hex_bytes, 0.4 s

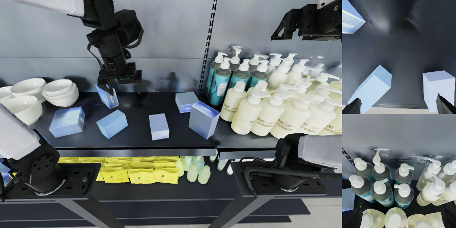R 349 94 450, -2 56 83, 100 0 3, 92. L -154 263 413, 2 98 21, 99 -4 10, 85. Camera 404, 1 66 75, 100 -1 0

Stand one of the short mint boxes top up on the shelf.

8008008008008008000006E69E08E88726C079C121
